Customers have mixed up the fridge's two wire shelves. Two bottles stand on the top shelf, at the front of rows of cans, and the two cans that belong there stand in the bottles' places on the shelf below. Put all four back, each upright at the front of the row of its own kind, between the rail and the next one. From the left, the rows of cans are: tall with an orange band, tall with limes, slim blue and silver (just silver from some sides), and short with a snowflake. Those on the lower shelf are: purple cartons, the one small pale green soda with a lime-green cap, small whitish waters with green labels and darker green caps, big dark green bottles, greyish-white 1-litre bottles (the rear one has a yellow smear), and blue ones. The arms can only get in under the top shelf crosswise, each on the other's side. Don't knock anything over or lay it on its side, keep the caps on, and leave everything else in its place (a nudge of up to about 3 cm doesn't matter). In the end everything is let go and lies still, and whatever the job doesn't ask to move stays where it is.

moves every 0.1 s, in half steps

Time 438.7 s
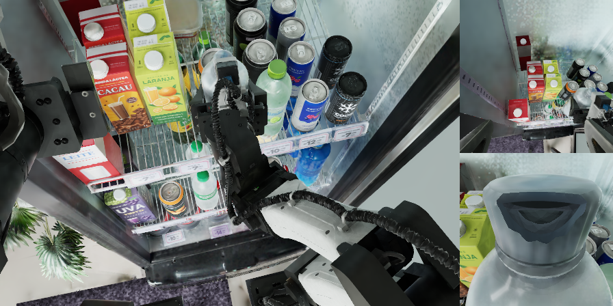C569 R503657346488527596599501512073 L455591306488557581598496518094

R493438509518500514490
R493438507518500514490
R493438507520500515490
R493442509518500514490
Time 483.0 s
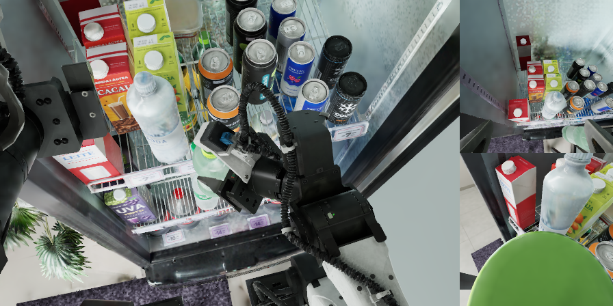C569 R494654310425551541546497589062 L455591306487557581598496518094

R434556500499478510490
R434562498497480508490
R434568496497486506490
R434568498499494506490
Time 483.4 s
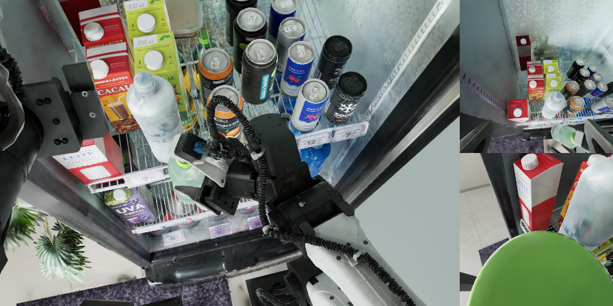C569 R483662308419550530534498594062 L455591306487557581598496518094

R437560500501498506490
R440558498499502506490
R440556498501508506490
R450548498501510506490
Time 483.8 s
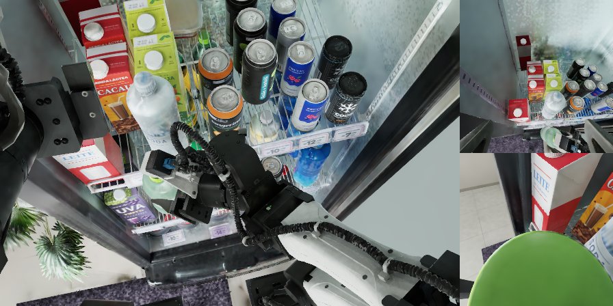C569 R472671305417550525527498596062 L455591306487557581598496518094

R452552494499512506490
R452554494497514508490
R468544500499516506490
R469544494499516506490
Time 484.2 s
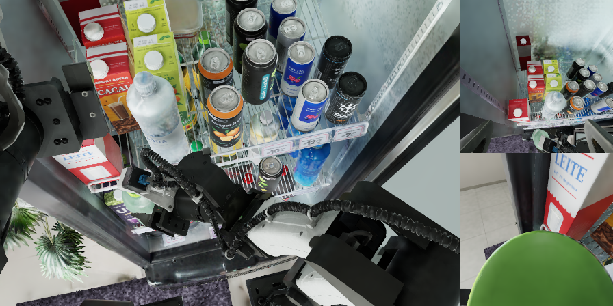C569 R463679302417550523526499596062 L455591306487557581598496518094

R468542496499520508490
R462556499499522508490
R460562497497522508490
R465560504499526508490
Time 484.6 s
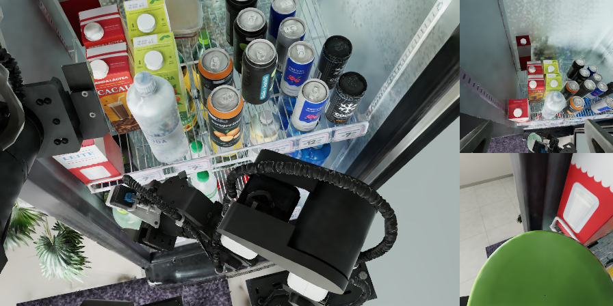C569 R457691298419554523528501596062 L455591306487557581598496518094

R464552510500528512490
R474522517504526515490
R486530516503526510490
R494544513501528506490
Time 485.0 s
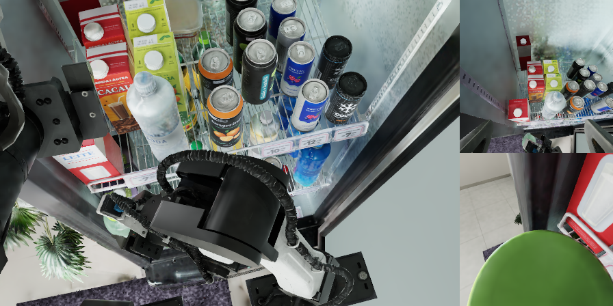C569 R450698297419552528534501594062 L455591306487557581598496518094

R499556510498526502490
R514576504497524494490
R524580505497526490490
R525588507497528490490
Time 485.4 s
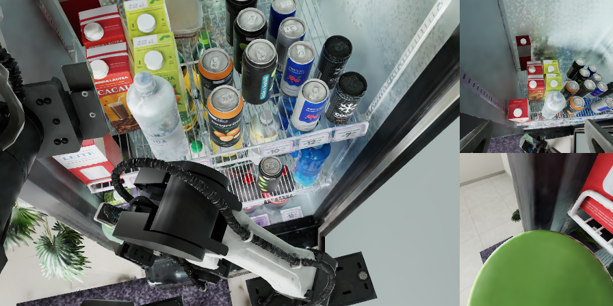C569 R448710296423555531539502592062 L455591306487557581598496518094

R527568508499524492490
R539568511499526490490
R549574514500530486490
R553590515500532484490
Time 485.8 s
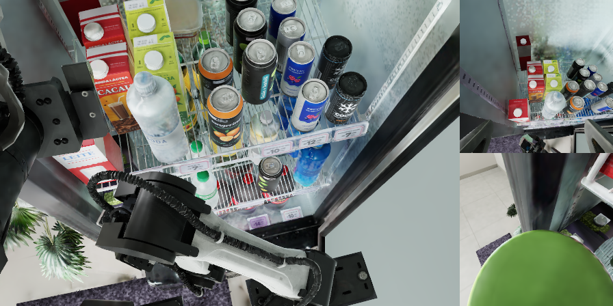C569 R447720295427558535544501590062 L455591306487557581598496518094

R557582511498528482490
R572584519498534482490
R579584528500540482490
R586596533501544480490
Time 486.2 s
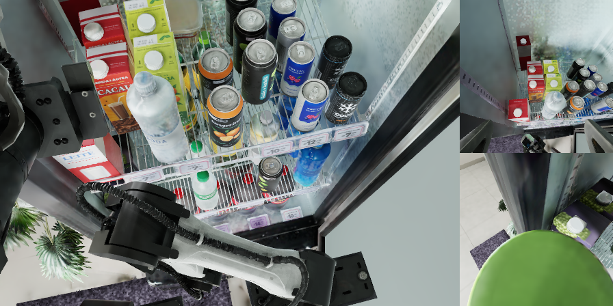C569 R449731297433562541552501585062 L455591306487557581598496518094

R585580527501538480490
R594570536502546482490
R597562545506552485490
R593554542506548485490
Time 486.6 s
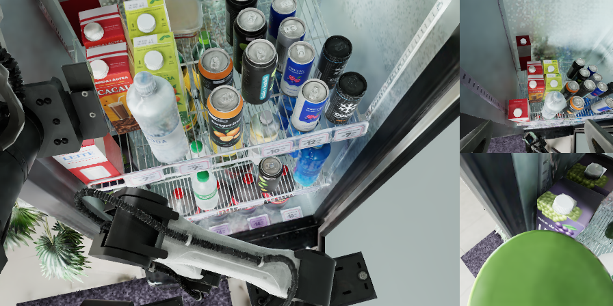C569 R453739300439563548562501578062 L455591306487557581598496518094

R601548543508550485490
R605540544510550485490
R600538539510544485490
R598534535510540483490
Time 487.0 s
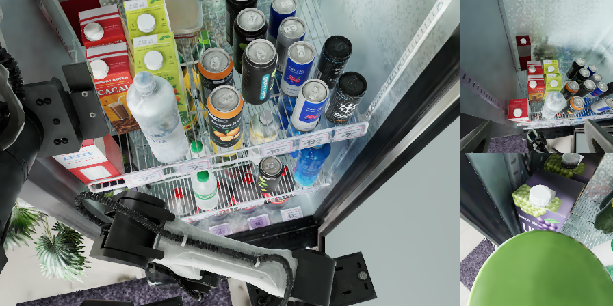C569 R456743304446562557573501568062 L455591306487557581598496518094

R599530533510538483490
R586528523506530483490
R579528514502522482490
R574528507500516482490
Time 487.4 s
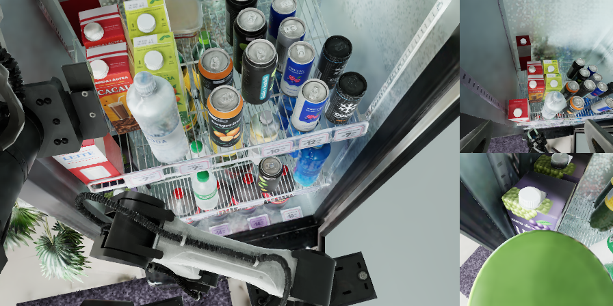C569 R456744306448560561577502564062 L455591306487557581598496518094

R572530503499512480490
R567532498498510482490
R563532496496506481490
R567534496497506479490
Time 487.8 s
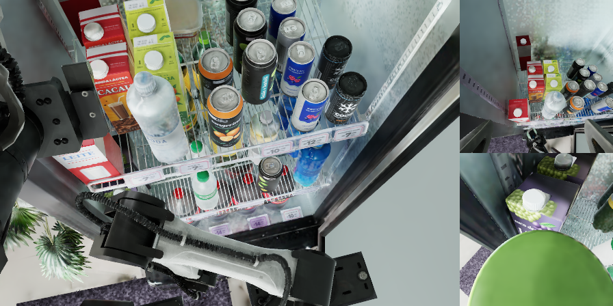C569 R454744306446560559576503565062 L455591306487557581598496518094

R571534497497508479490
R575532499499510478490
R576532502501512478490
R578530504501512478490
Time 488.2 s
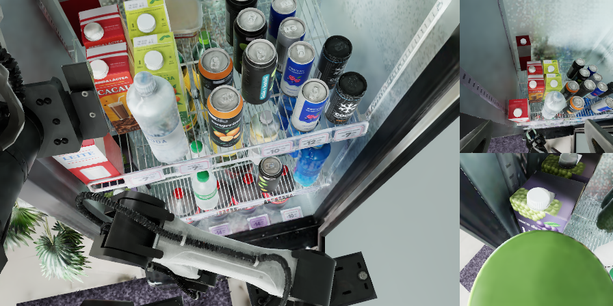C569 R454744305445561558575504566062 L455591306487557581598496518094

R578530504501512478490
R572528505501512480490
R560520504502510482490
R540512505504508488490
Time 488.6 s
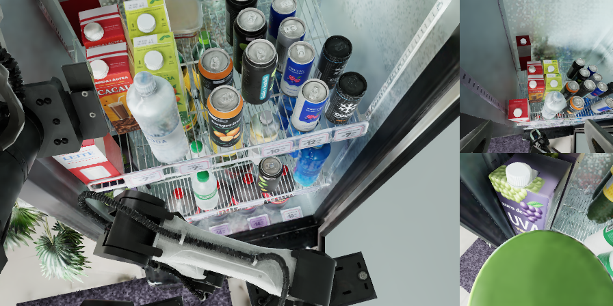C569 R461748305452564559577499564062 L455591306487557581598496518094

R518504504503506494490
R504500502
hold
hold
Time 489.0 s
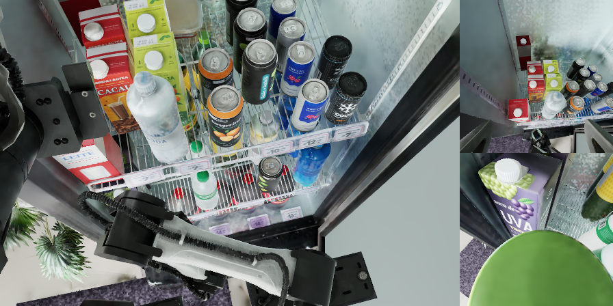C569 R463748306454564561579497562062 L455591306487557581598496518094

hold
hold
R496500498
R496498499
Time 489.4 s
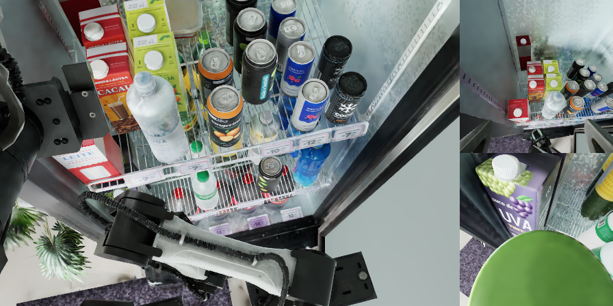C569 R464748306455565561579497562062 L455591306487557581598496518094

R496498499
R494498499
R503502521502508500490
R513508542506518499490
R515512569508528503490
R517514589509534505490
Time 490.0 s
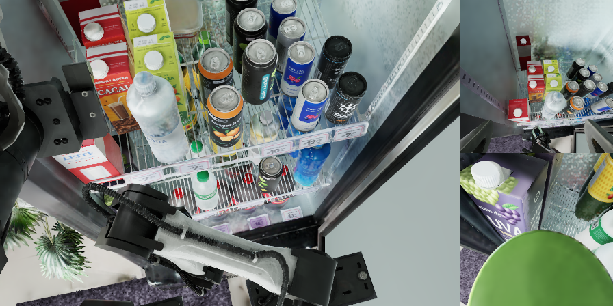C569 R464748312459563566583497555062 L455591306487557581598496518094

R518518595509534507490
R520520593509530507490
R518520563506520503490
R509530554501516504490
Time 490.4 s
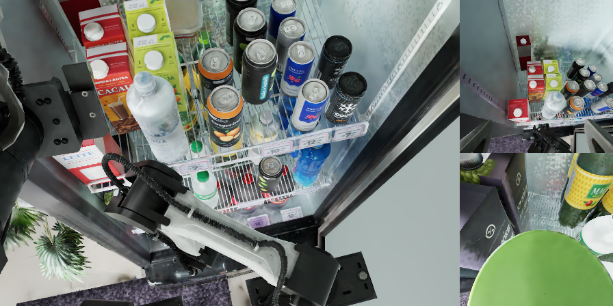C569 R465751326467558574591499541062 L455591306487557581598496518094

R502538551497512508490
R495556542497508510490
R496566530495506509490
R497568508495500505490
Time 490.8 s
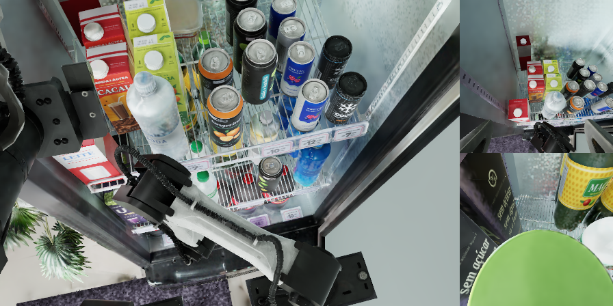C569 R465758333470556577594502535062 L455591306487557581598496518094

R497564496494496503490
R504552488494494499490
R504538484494494497490
R506530483495492495490
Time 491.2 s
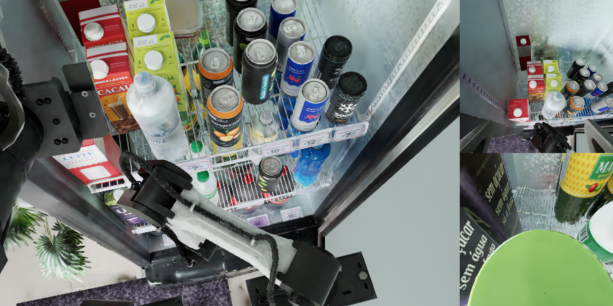C569 R466764332471557577594502535062 L455591306487557581598496518094

R506530483493492495490
R508530483493494495490
R508530483493494495490
R508530483493494493490
R508530485493494493490
R510530485493494493490
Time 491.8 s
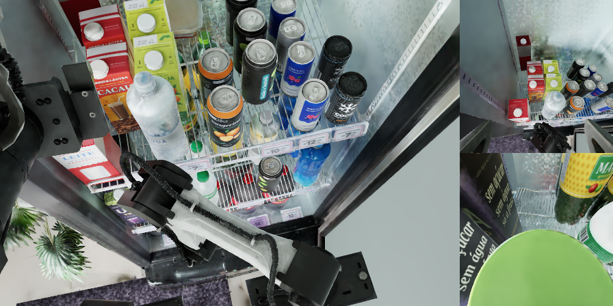C569 R466764332470556577594502534062 L455591306487557581598496518094

R510530485493494493490
R510530483491494493490
R510528483491494491490
R510528483489494491490
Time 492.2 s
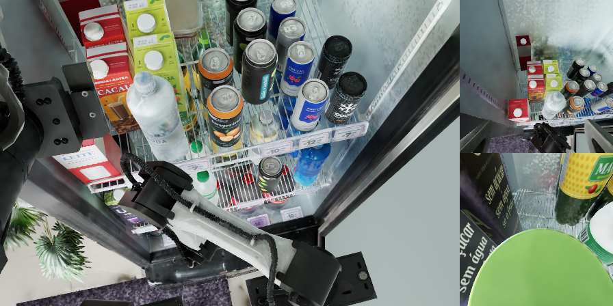C569 R466764333470555578594503534062 L455591306487557581598496518094

R510528483489494491490
R505514489493494495490
R499498494496496498490
R499500494496494498514
R499500492496494498513
R499500494496496498512
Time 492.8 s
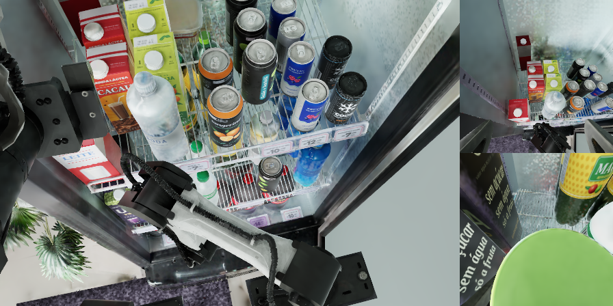C569 R466764333470555578594503534073 L455591306487557581598496518094

R497500492496494498500
R499500494496494498500
R499500494496496498500
R497500494
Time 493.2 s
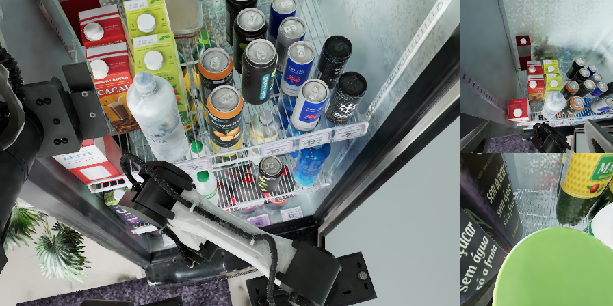C569 R466764332469556577594503535074 L455591306487557581598496518094

R494498497
hold
hold
hold
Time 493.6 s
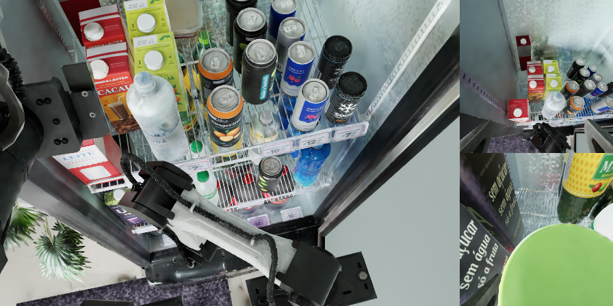C569 R465764332469556576593503536074 L455591306487557581598496518094

R498496500
R498496502
R498496504
R496494503
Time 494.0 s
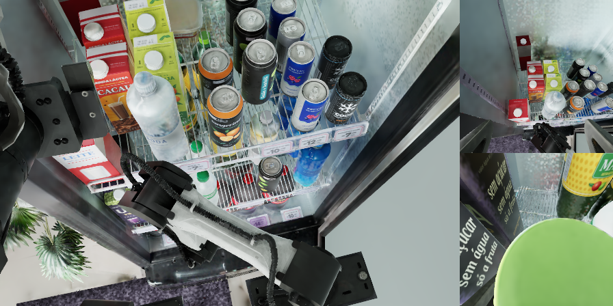C569 R466764332469557576593503536074 L455591306487557581598496518094

R496496503
R498496502
hold
hold
R504480486503502504500
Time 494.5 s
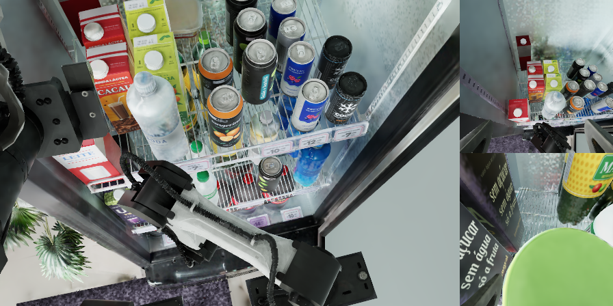C569 R465764332469557576593503536074 L455591306487557581598496518094

R505462474505506509500
R514458455499502504500
R514456451498502504500
R523462444493498495500
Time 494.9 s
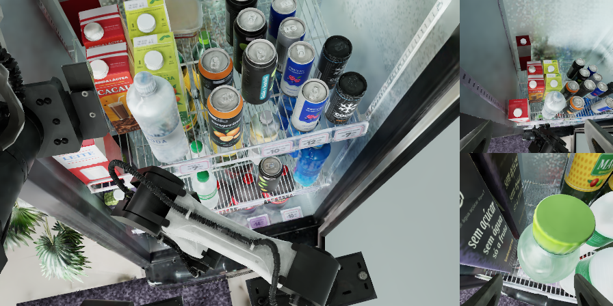C569 R468760323468561572592500540074 L455591306487557581598496518094

R530468439488496486500
R531480447488496484500
R533484444485492478500
R540486437481488473500
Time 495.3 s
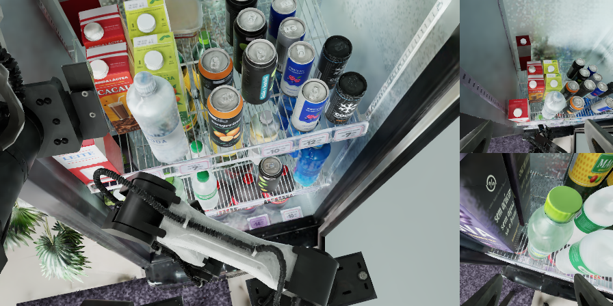C569 R471754315470568567589494546074 L455591306487557581598496518094

R540490441481488475500
R537492444483488476500
R537494448483488476500
R544490443481484471500
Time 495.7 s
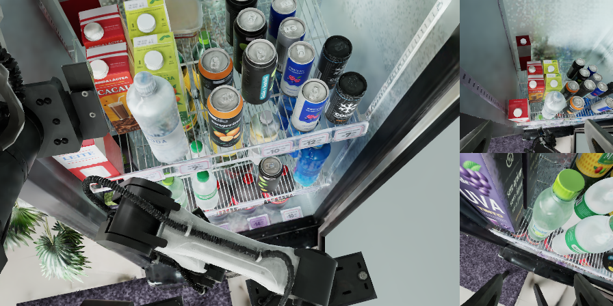C569 R475750306472576559583488554074 L455591306487557581598496518094

R544486441482482469500
R550470438478480465500
R559456435475476460500
R566440444475480462500
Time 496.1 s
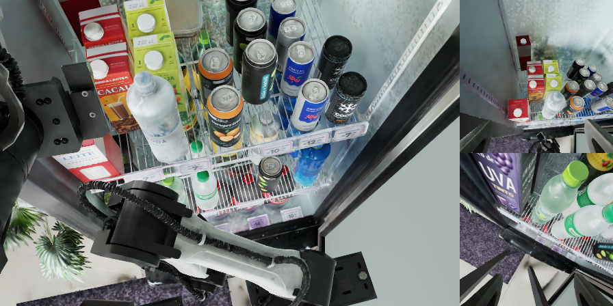C569 R478741298476584549576485564074 L455591306487557581598496518094

R571436453474484464500
R575440463476490469500
R578442472478496469500
R579444480481500471500
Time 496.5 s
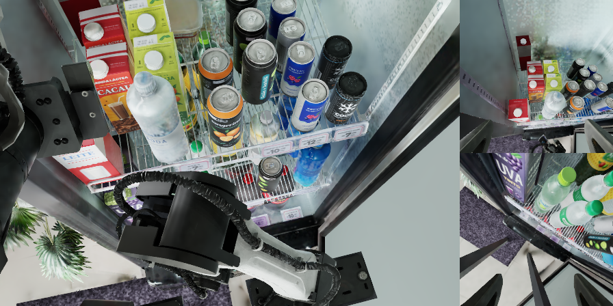C569 R483726294478589541571485569074 L455591306487557581598496518094

R579446484483504472500
R578446486481506473500
R578448488481508473500
R579442494481510475500
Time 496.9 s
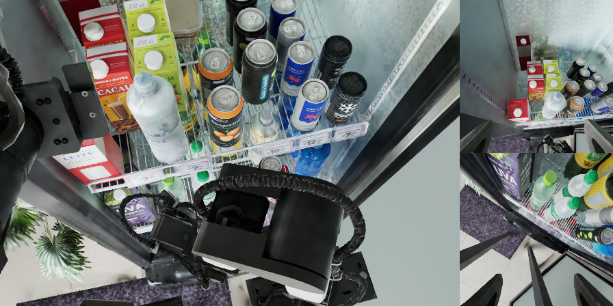C569 R488713295481591538573487567074 L455591306487557581598496518094

R577438494479512475500
R579426500479514477500
R574416505478516479500
R559404516483518488500
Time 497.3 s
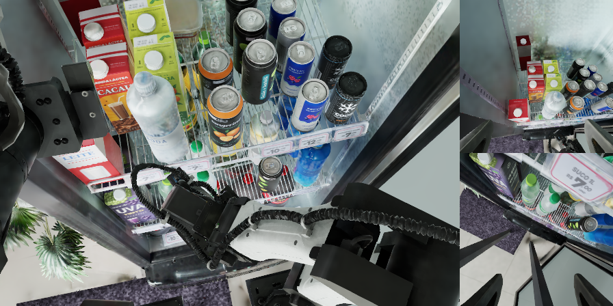C569 R495698299484592535579490560074 L455591306487557581598496518094

R548402520487518492500
R536416521490516497500
R523428523494514499500
R510460513496508499500
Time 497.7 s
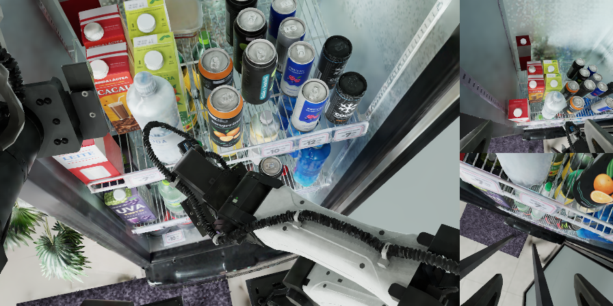C569 R498684305484591537585494552074 L455591306487557581598496518094

R501482510498504500500
R498494504
R498496504
R498496504
R498496504
R498496504
R498496504
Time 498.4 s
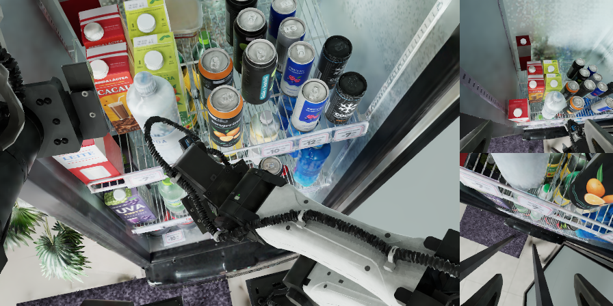C569 R499683305484591538585494552074 L455591306487557581598496518094

R498496504
R498498504
hold
hold
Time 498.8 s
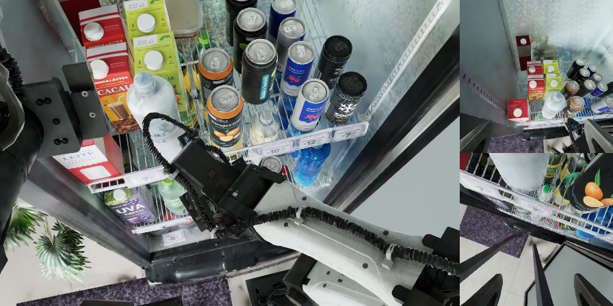C569 R498682306484592537586494551074 L455591306487557581598496518094

hold
hold
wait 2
R518482498497504496500
R539466493491506489500
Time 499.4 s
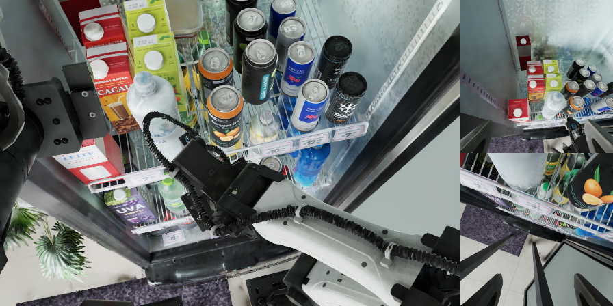C569 R500681306486592536586493550074 L455591306487557581598496518094

R544442500491508493500
R544426502494508497500
R538432499494506499500
R536432501498504500500
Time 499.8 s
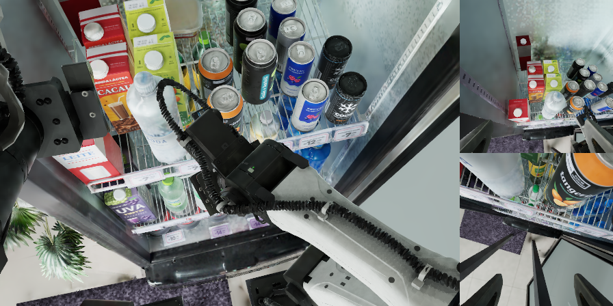C569 R505670309489593536589494545074 L455591306487557581598496518094

R534432502500506500500
R533424508504508502500
R524442503504504502500
R524442503507504505500 L504508502502502500500
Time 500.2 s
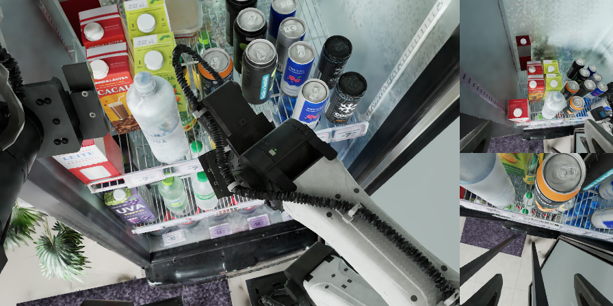C569 R509659312489592538592494540074 L455591306487557581598496518094

R528440504509504505500 L509516507
R529422512513506508500 L513522512506502501500
R519436508511504507500 L511510509508502501500
R519436507513504508500 L513518510508502501500
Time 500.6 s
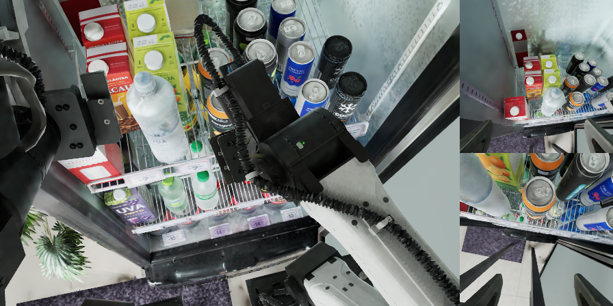C569 R512649315488589544593495536074 L457596307490559580599497515094

R522436505513504508500 L517530512508502499500
R527420510517506510500 L526550515504506501500
R519434507515502508500 L517534512
R518436504515502508500 L518532514506502499500
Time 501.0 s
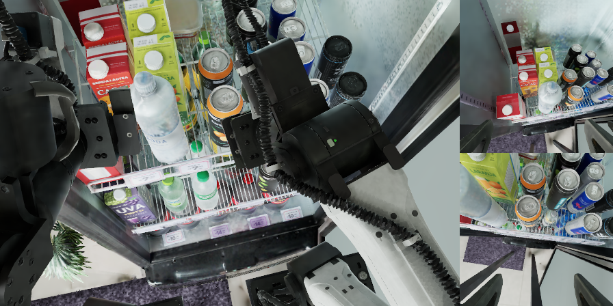C569 R516637317487585551595496531074 L461605309493561579599499510094

R520434505517502508500 L522540515506504499500
R525418509521504511500 L532560514502508498500
R517434508519502508500 L523540511
R515434506519500508500 L523538513506504499500
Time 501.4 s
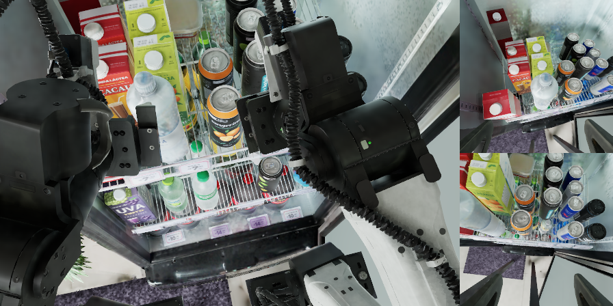C569 R520627319486580558596497527074 L466616310497564577600499504094

R515434506519500508500 L527540513506504497500
R521416513523502509500 L533560512504506499500
R513432510519500507500 L525542511
R511436511519498507500 L525540513506504497500
